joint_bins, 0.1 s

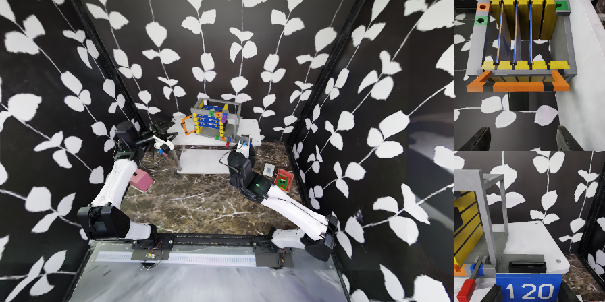R joints 56 71 77 -15 67 8, 306 -134 427, 98 -20 -8, -20 -98 0, 49. L joints 4 82 79 2 60 91, 402 196 423, 57 -82 0, -1 0 -100, 58. Camera -125 -57 908, 64 0 -77, 2 -100 2

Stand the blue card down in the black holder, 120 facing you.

128 128 128 128 128 128 19 128 128 128 128 128 128 161
